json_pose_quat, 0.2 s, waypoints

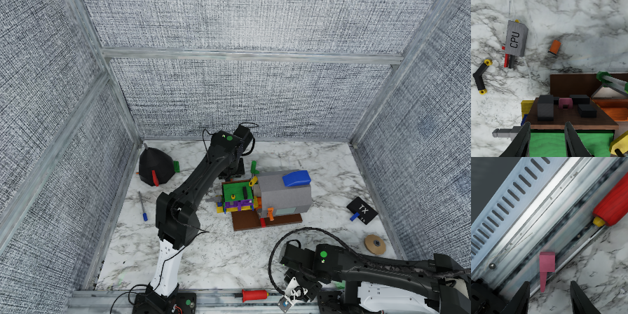R 32 -118 50, -19 17 -97, 74 67 -3, 42. L 390 98 190, 24 3 -97, 11 -99 0, 35. Camera -92 98 900, 63 -3 -78, -1 -100 3
{"right": {"position": [0.032, -0.118, 0.050], "rotation": [0.122, -0.405, -0.905, -0.038], "gripper": 0.042}, "left": {"position": [0.390, 0.098, 0.190], "rotation": [0.007, -0.991, -0.055, -0.121], "gripper": 0.035}}

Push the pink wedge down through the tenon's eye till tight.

{"right": {"position": [0.029, -0.118, 0.050], "rotation": [0.131, -0.403, -0.905, -0.033]}, "left": {"rotation": [0.008, -0.991, -0.055, -0.120], "gripper": 0.036}}
